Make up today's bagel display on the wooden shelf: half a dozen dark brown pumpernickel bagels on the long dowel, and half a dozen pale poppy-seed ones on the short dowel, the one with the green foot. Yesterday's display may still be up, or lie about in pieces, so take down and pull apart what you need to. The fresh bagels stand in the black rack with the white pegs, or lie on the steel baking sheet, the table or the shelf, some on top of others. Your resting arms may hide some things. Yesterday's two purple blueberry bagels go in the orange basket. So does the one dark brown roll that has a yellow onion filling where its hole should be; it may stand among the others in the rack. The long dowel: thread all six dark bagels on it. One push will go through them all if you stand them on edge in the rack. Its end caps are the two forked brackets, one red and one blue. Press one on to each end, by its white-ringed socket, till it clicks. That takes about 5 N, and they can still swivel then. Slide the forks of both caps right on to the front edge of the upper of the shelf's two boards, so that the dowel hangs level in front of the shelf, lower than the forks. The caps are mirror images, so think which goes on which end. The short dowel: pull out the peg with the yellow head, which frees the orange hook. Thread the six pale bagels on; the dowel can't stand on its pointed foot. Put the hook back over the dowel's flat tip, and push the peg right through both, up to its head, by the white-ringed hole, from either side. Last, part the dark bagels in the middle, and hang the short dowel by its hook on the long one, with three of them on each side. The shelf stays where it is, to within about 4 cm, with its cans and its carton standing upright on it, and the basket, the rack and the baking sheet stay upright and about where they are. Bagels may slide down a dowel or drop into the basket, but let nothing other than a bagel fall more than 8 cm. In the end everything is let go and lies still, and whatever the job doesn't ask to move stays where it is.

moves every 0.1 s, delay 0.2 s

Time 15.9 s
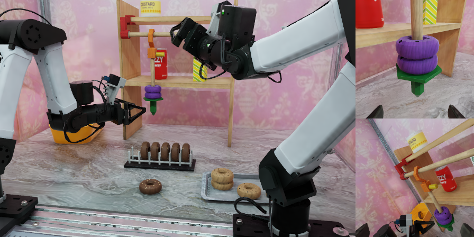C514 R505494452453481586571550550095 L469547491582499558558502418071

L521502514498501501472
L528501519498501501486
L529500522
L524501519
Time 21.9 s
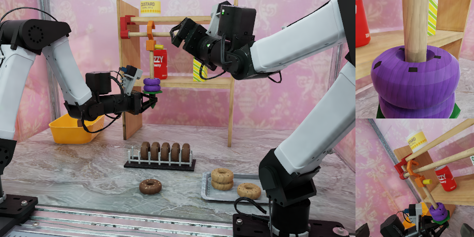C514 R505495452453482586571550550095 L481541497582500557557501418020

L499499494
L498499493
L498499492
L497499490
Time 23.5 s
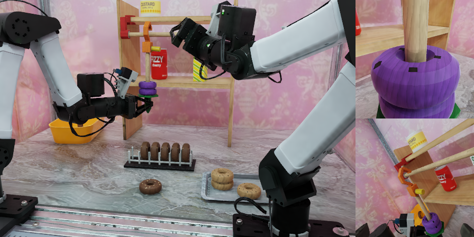C514 R505495452453482586571550550095 L478543485583503556556500417020

L499493500
L499493500
L500494500
L500494500
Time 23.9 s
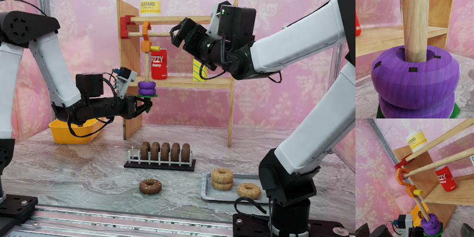C514 R505495452453482586571550550095 L478542484582502557557500418020

L500495500
L500496500
L500498500
hold
hold
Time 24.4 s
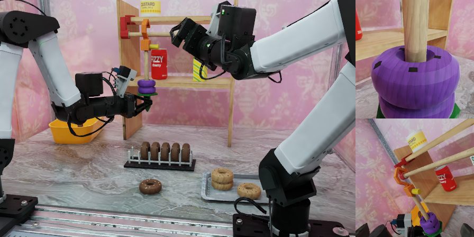C514 R505495452453482586571550550095 L478541484582500557557501418020

hold
hold
L490513494494500505490
L481525487488501509490
L465543479479500514490
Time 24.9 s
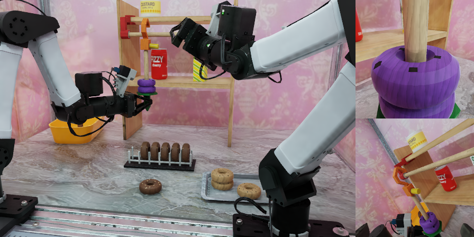C514 R505495452453482586571550550095 L478541484582501557557501418020

L454557477472500518490
L447570475465499521490
L447577470460500522490
L449576462455501520490
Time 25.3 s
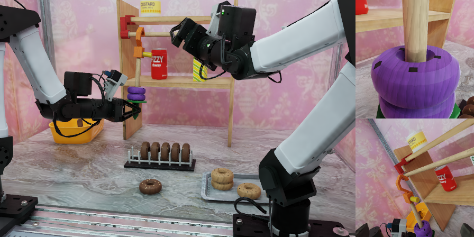C514 R505495452453482586571550550095 L465550478579522557560492420020

L450574455452501518490
L452563445450501515490
L455553437449501511490
L461534429449501506490
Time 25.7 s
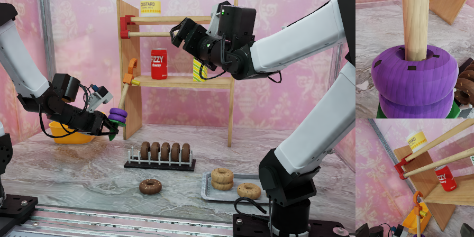C514 R505495452453482586571550550095 L448568471569555547568474431020

L466519425449500502490
L474503423449498497490
L480493421449496494490
L496482440450493491490
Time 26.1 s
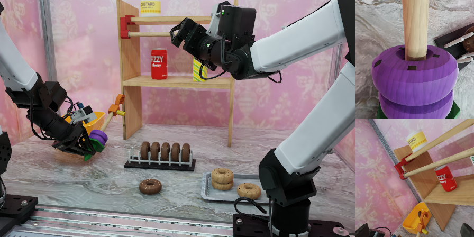C514 R505495452453482586571550550095 L435576455562575522574453452020

L510475460451491489490
L516485478462493490490
L515502484471495492490
L511514479477498494490
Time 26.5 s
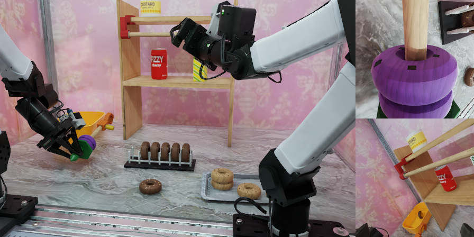C514 R505495452453482586571550550095 L433572447565576500574437479020

L508517479482499495490
L506514481485499495490
L506511482487499495490
L506505484489500494490
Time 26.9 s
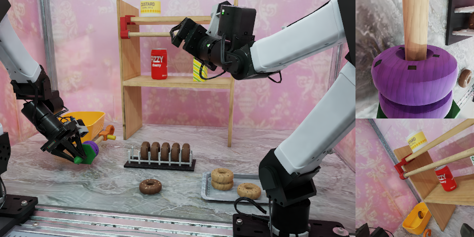C514 R505495452453482586571550550095 L434577445565576494575435485020

L506501484489500494490
L505500484489500494490
L505500483489500495490
L505500483488500495490
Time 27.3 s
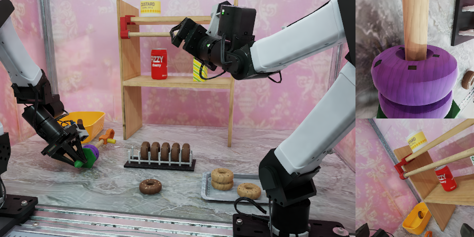C514 R505495452453482586571550550095 L434578445565576494574435485020

L505500482488500495490
L504499484489500496490
L502498487492500497490
L501498490495500498490
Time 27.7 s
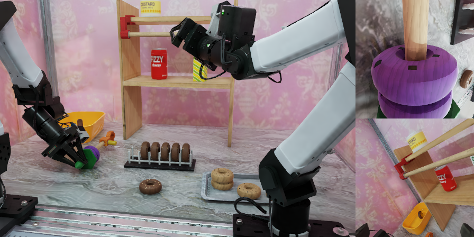C514 R505495452453482586571550550095 L435579443567573490572432489020

L500499494497500499490
L500500497
hold
hold
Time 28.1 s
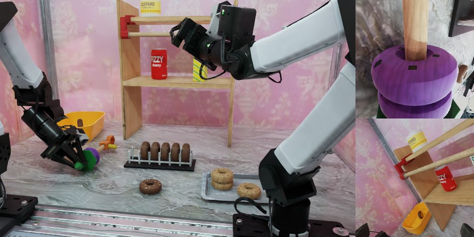C514 R505495452453482586571550550095 L436578441569571487571430492020

hold
hold
hold
R500500500500501501460 L499500501501500500517
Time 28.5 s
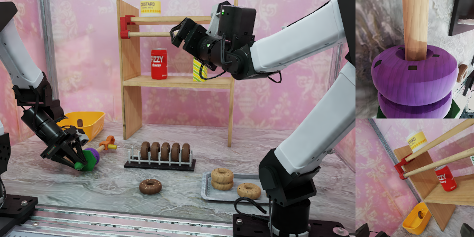C514 R505495452453482586571550550095 L436578441569571487571430493020

R500500500500500500460 L499500501501500500517
R501500500500500500470 L500501501500500501512
R501500500500501500489
R500500500500500500494
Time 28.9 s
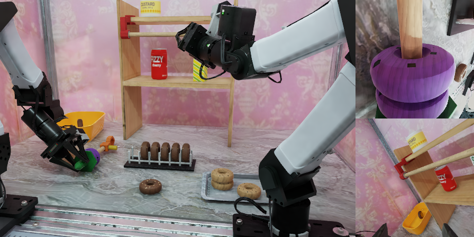C514 R505495452453482586571550550052 L436578441569571487570430492036

L498501501
L498501501
L498501501
R504495505510499486500 L489492498498501502500
R509491510520498471500 L479482495497502502500
R517487518528499460500 L470471497497498506500
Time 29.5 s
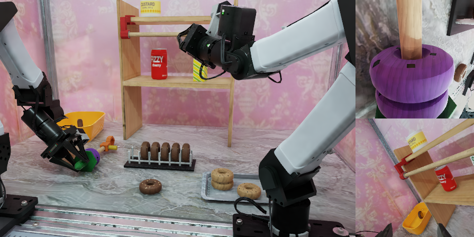C514 R505495453452482586572548550046 L436578440569571486571430492036

R517483521532498454500 L465464496497496510500
R516477521535496452500 L467454508505485518500
R516475519536496451500 L468447521512476525500
R516476519536496451500 L483448542517469523500
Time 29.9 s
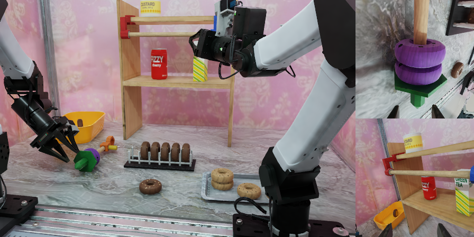C514 R515494462449483584585505553046 L426568444564576492576435496036

R516479519535496450500 L496453560517466517500
R517482521535496450500 L512459568515465508500
R518485522534497450500 L518458574517464501500
R520489523532498450500 L523448573520464493500
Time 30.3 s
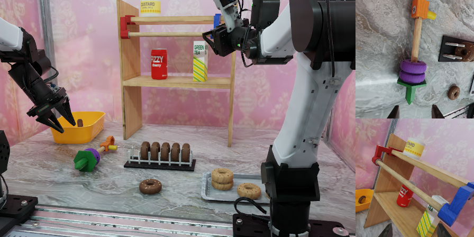C514 R524487470441483579574451545046 L426552457547586522587451506036

R521492523531498451500 L527440571522464487500
R522493524530499451500 L531431565522466480500
R523496525529499451500 L535424559522468476500
R522495524524500458500 L536417551521470470500
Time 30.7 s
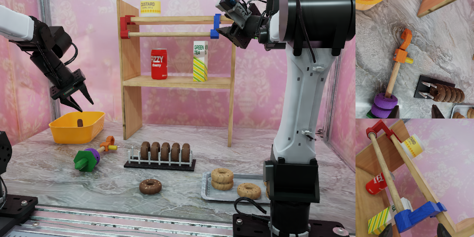C514 R533482478434488574541411521046 L436539474543577548579442522036

R521494522520500465500 L537413544521472467500
R513500514512500478500 L536408535519474462500
R506505508506499487500 L536405529518477459500
R501509503501498494500 L532408521516481459500
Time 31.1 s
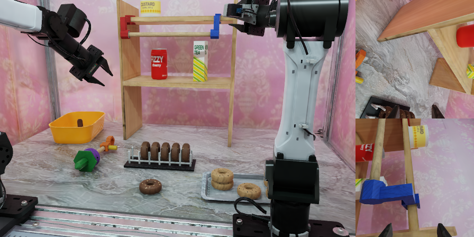C514 R540477485433494574506400497046 L449519485547556569554420527036

R501507503499499497500 L528412514514484460500
R502505504 L520428508511488467500
R502505504 L514439505510491473500
R502503504 L505456505508493482500
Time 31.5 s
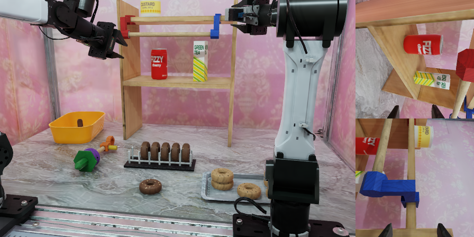C514 R540478485432496573501400495046 L461499488552532579521405524036

R501501502 L501468506507495488500
L498474505506496492500
L499477504506496494500
L498477504506497495500
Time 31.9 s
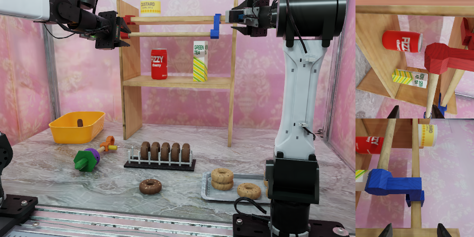C514 R540479486432497573500400497046 L462494488552525582510403523036

L499477504507497495500
L499480503506498496500
L499487502504499497500
L500494500
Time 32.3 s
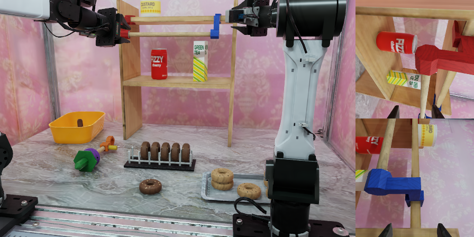C514 R540479486432497573500400497046 L462490489551520584506402519036

L500498499
L500500499
hold
hold
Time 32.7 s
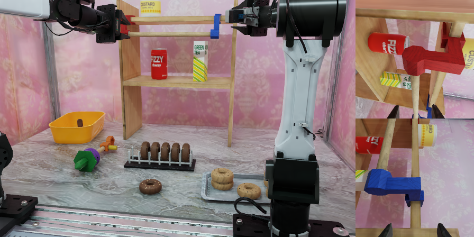C514 R540479486432497573500400497046 L462488490551517584504402517036

R497499507 L505501507500499500506
R494499515 L509501515501499500506
R491500522 L514503522
R489503525 L515506525
R487504524 L513506524
